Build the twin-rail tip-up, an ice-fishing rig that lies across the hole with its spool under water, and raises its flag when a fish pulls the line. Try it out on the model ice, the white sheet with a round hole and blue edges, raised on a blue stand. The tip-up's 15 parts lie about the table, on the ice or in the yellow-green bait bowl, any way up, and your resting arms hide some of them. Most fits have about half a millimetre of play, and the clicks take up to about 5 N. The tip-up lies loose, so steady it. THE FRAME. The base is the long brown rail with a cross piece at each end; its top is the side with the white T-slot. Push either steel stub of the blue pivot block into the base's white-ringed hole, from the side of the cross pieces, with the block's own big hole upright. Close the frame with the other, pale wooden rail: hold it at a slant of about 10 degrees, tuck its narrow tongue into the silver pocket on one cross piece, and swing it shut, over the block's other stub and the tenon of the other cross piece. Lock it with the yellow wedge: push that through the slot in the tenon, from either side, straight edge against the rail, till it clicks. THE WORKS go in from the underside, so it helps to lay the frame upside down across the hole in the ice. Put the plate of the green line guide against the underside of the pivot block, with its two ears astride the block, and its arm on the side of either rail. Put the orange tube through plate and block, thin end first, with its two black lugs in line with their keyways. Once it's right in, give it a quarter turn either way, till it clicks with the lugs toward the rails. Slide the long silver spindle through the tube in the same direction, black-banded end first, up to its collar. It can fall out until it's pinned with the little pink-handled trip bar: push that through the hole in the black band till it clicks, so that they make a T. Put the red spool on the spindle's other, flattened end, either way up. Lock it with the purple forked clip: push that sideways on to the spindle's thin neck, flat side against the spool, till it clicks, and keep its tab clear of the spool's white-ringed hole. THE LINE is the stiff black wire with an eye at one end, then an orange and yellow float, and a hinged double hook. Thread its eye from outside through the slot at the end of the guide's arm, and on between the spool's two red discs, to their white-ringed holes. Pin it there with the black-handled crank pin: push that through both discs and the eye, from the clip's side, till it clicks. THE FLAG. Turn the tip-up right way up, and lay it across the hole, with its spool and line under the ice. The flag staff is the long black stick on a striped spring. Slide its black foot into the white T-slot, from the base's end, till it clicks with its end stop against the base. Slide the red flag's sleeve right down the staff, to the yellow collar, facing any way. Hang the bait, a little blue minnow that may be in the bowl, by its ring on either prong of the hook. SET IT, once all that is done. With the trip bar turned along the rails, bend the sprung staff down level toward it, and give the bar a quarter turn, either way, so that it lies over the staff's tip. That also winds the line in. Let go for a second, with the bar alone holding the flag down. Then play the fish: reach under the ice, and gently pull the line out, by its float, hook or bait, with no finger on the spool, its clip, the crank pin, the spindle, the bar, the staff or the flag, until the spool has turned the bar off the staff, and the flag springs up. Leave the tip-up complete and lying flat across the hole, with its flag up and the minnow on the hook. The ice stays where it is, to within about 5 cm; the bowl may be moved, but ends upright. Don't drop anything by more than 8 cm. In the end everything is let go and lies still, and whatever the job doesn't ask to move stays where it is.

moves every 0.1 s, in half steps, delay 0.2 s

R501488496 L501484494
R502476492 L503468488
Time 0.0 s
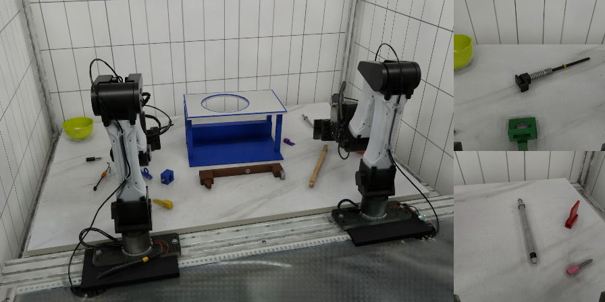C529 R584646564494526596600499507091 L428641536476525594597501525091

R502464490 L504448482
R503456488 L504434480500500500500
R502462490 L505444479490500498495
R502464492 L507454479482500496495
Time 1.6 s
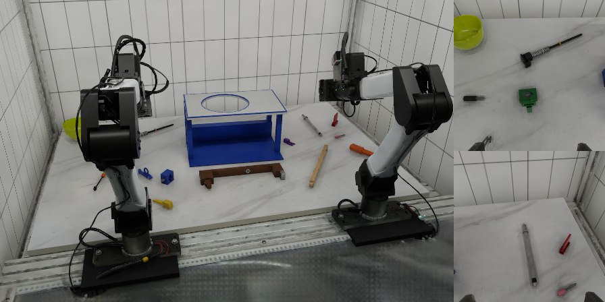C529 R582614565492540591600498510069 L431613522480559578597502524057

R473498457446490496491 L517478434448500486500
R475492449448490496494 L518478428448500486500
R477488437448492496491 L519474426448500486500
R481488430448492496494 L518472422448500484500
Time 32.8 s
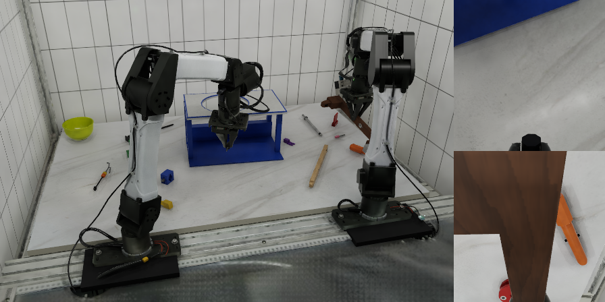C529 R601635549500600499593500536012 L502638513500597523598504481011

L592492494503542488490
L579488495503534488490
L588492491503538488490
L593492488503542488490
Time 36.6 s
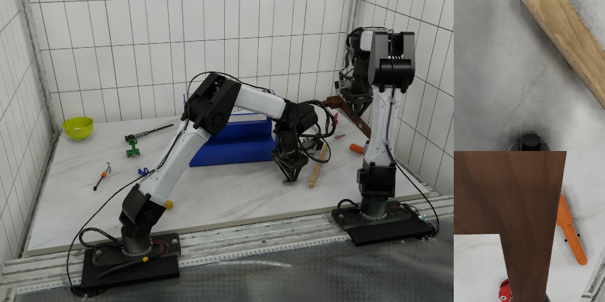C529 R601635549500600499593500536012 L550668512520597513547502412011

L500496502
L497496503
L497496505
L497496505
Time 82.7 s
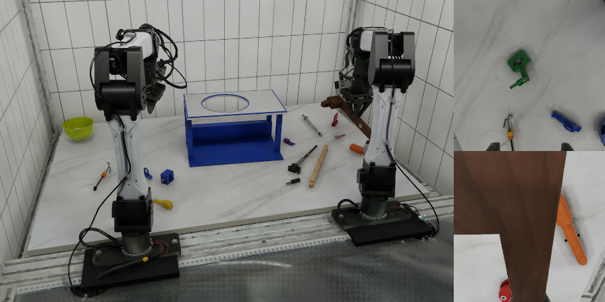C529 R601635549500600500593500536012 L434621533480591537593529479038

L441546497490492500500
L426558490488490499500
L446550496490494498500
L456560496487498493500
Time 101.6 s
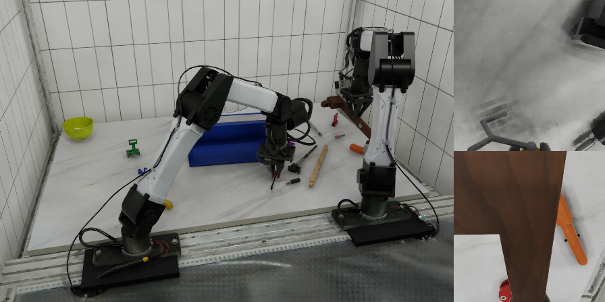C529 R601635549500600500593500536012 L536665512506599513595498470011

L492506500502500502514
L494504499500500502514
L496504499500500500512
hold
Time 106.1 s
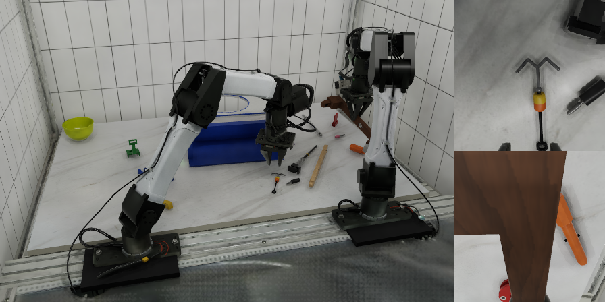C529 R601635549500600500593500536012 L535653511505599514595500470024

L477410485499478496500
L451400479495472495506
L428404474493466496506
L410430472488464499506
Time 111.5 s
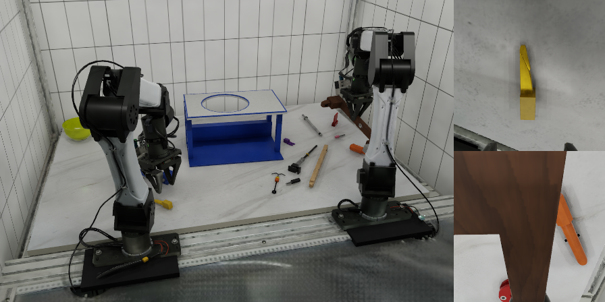C529 R601635549500600500593500536012 L458654481510599490564501577043

L498504498
L498504498
L498504498
L499504496
L498504498
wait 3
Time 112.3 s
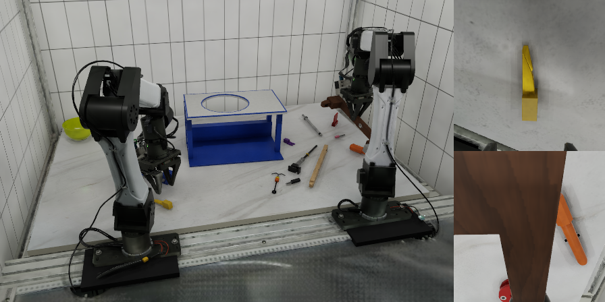C529 R601635549500600500593500536012 L458654480511599490563501577043

hold
L503516497
L503532495500502500500
L504542493500504500500
L504540499502506498500
L505530505506506499500
L506524510506504499500
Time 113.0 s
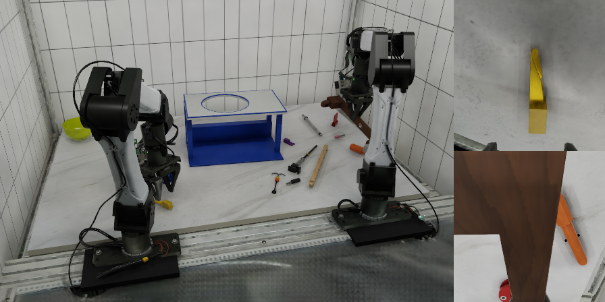C529 R601635549500600500593500536012 L458660478510599488563503577043

L506520508504504499500
L507520506
L507520504
L505514503
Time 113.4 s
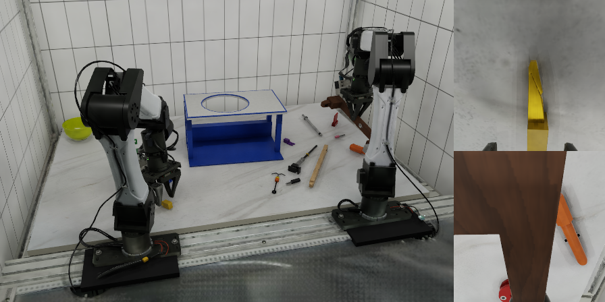C529 R601635549500600500593500536012 L458664479511599489564501577043

L505514503
L506514501
L506512499
L506508501
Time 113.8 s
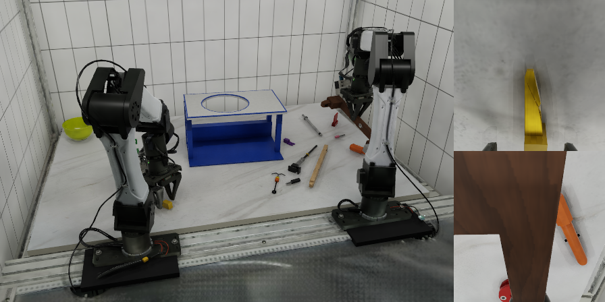C529 R601635549500600500593500536012 L458666479511599490564501577043

L505502503
L504502501
L504502499
L504502499
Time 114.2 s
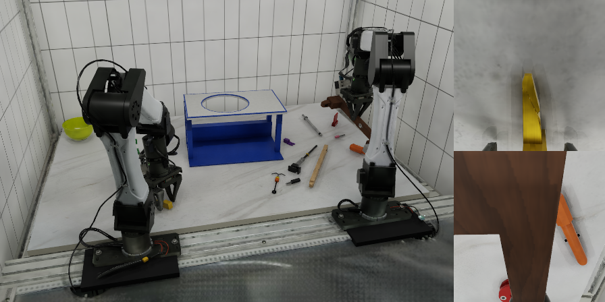C529 R601635549500600500593500536012 L458667479511599490564500577043

L504500499
L504500499
L504500499
L504500499
L504500499
L504500499
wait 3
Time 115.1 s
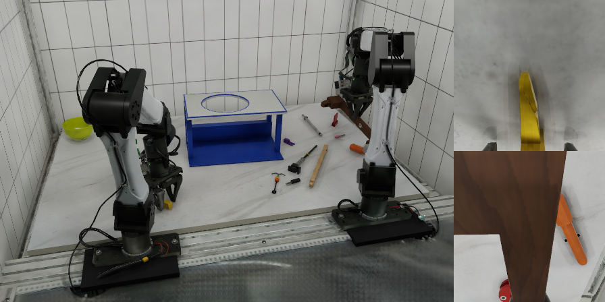C529 R601635549500600500593500536012 L459667479511599490565500576043

hold
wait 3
L500498502500500500460
L498496502500500500460
L498496502500500500480
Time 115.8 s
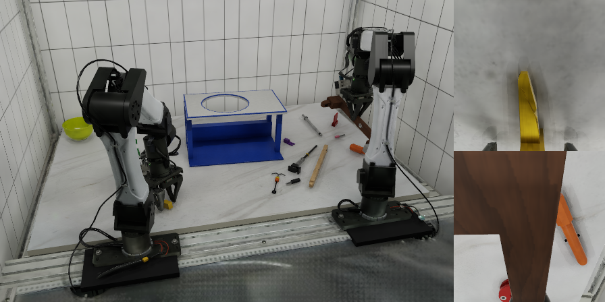C529 R601635549500600500593500536012 L459667479511599490565501576020

L500496502500500500488
L500496502500500500488
L500496502500500500488
L500496502
L500496502
L498496502
L498496502
L500496502
L500496502
L500496502
L500496502
L500496502
L498496502
L498496502
L500496502
L500496502
L500496502
L500496502
L500496502
L498496502
L498496502
L500496502
L500496502
hold
L500474502
L501452504
L527444508
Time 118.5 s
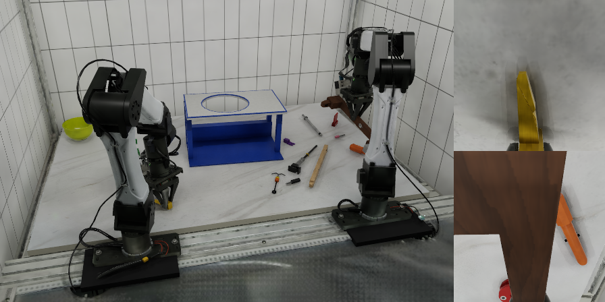C529 R601635549500600500593500536012 L459667479511599489565501576013

L554446508502504498490
L548464498
L554480496
L562492499496496499490
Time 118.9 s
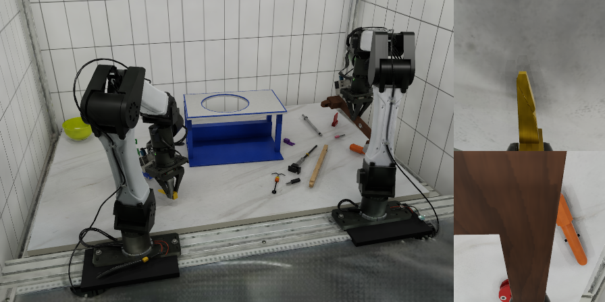C529 R601635549500600500593500536012 L464660481511599491568499573013

L581496506
L588498511498498500490
L589498516
L590498520504494499490
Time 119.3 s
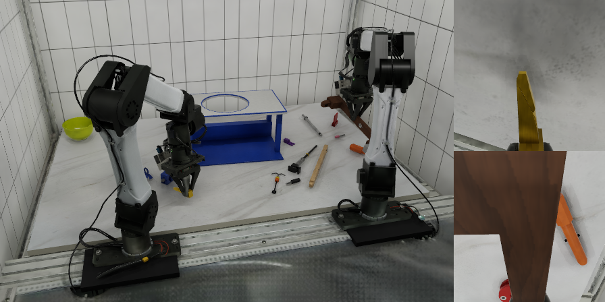C529 R601635549500600500593500536012 L477658480510599487571502571013

L589498522505494497490
L591498523505494497490
L592498521503494497490
L592500519503496497490
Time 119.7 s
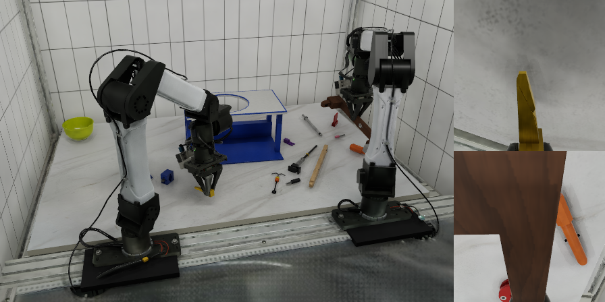C529 R601635549500600500593500536012 L491658482509599487572502570013

L592500519
L591500516503498497490
L591498516
L591498516501498496490
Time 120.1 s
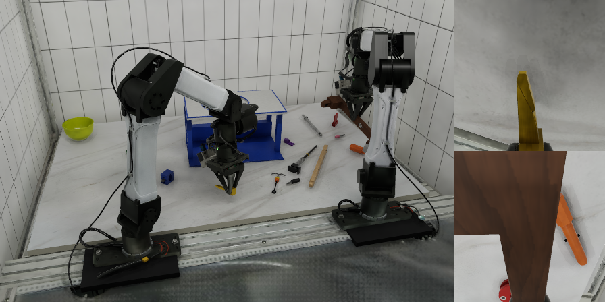C529 R601635549500600500593500536012 L506659484510599488573501569013

L583500514500498498490
L568508509
L551514503498500502490
L537518500
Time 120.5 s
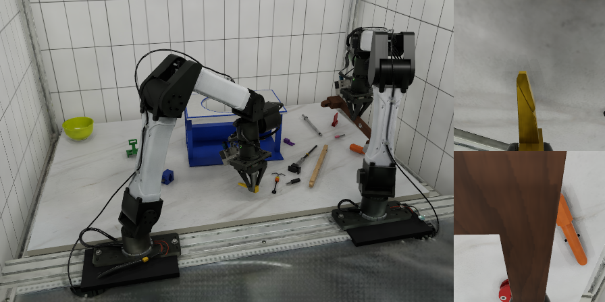C529 R601635549500600500593500536012 L519659487512599489574498568013

L528514502
L518516502
L510518500
L504520501
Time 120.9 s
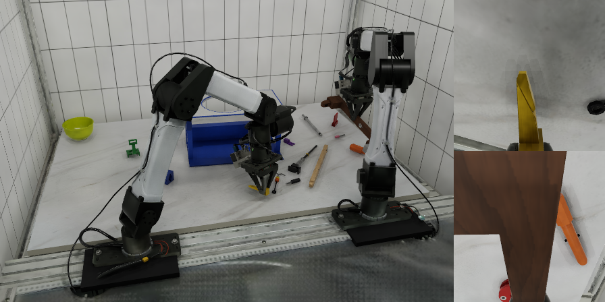C529 R601635549500600500593500536012 L526662487511599488574500567013

L506522501
L504526501
L502530498
L500528498
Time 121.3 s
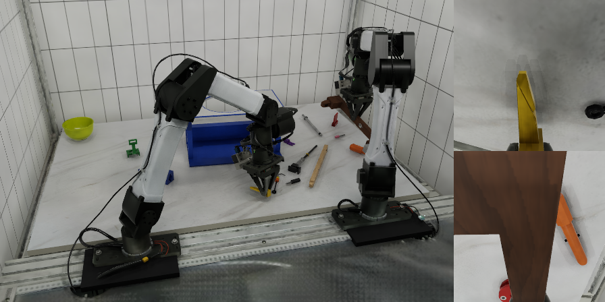C529 R601635549500600500593500536012 L527663488511599489574499568013

L498522498
L498516498
L499512496
L497512495
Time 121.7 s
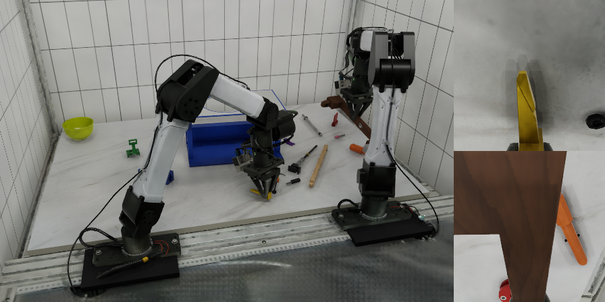C529 R601635549500600500593500536012 L527665488511599489573499568013

L497512495
L497512495
L497512495
L497512495
L497510497
L500506500
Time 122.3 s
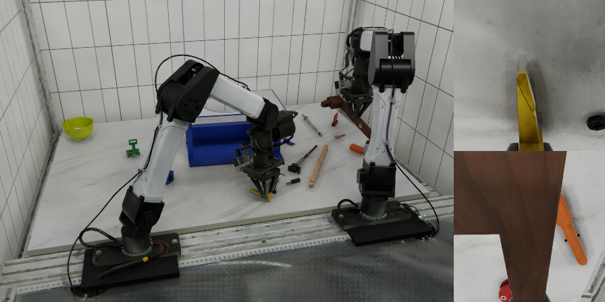C529 R601635549500600500593500536012 L527666487511599489573500568013

L500504500
hold
L500502500500500500514
L500502500500500500514
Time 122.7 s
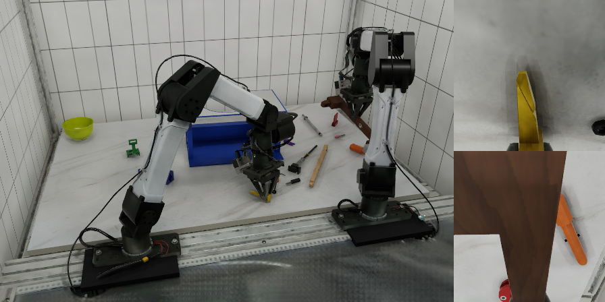C529 R601635549500600500593500536012 L527666487511599488573500568013

L500502500500500500512
hold
hold
hold
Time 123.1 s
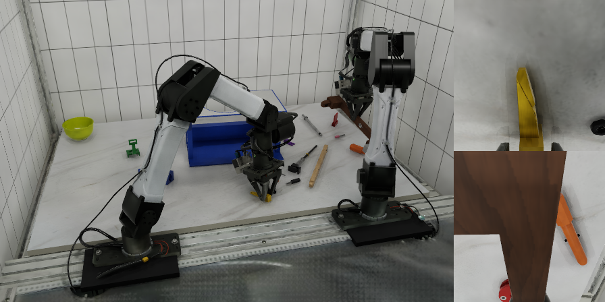C529 R601635549500600500593500536012 L527666487511599489573499568026

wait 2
L498486502
L495468503
L493452505
L494436509
L496426509
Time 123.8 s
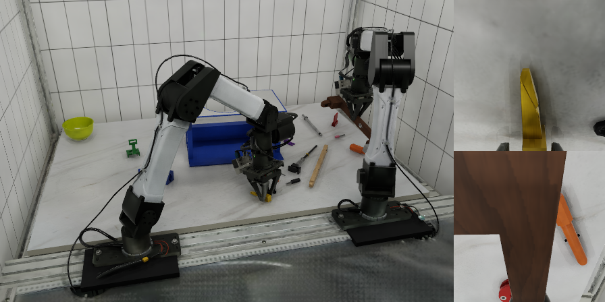C529 R601635549500600500593500536012 L526666487510599488573501568026

L493420511
L492432508
L492444508
L492456506
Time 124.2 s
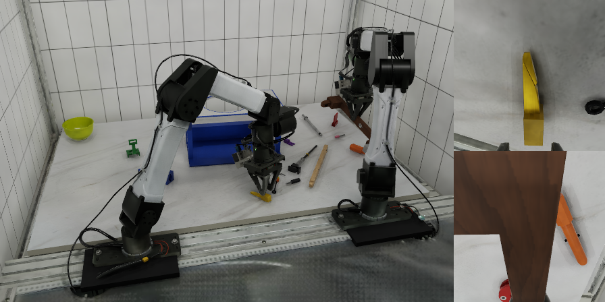C529 R601635549500600500593500536012 L527660487509599487573502568026

L494462507
L498466508505502495500
L501478506503502495500
L502492502
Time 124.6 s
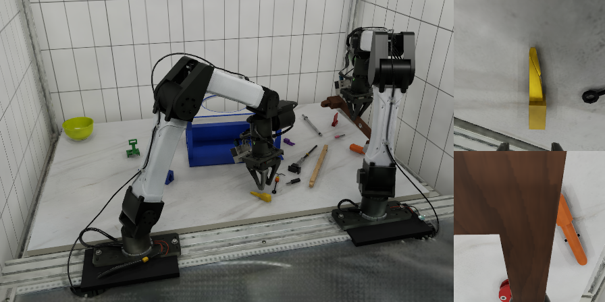C529 R601635549500600500593500536012 L526655488510599488573501568026

hold
hold
hold
L503502503
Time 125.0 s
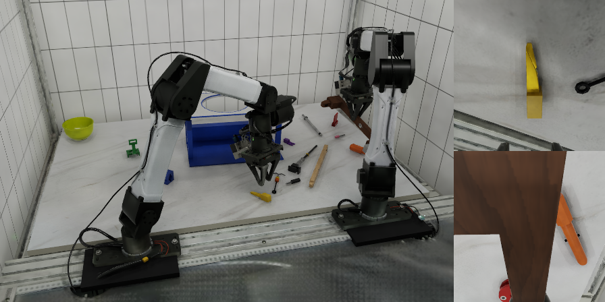C529 R601635549500600500593500536012 L525654488511599488574500568026

L502502502
hold
L502502502
hold
L504502501
L502502502
L502502502
L502502500
hold
L504502501
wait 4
L515494516507502495500
L526484530513504489500
L542470548520508482500
L553464563526512477500
L560450579533514473505
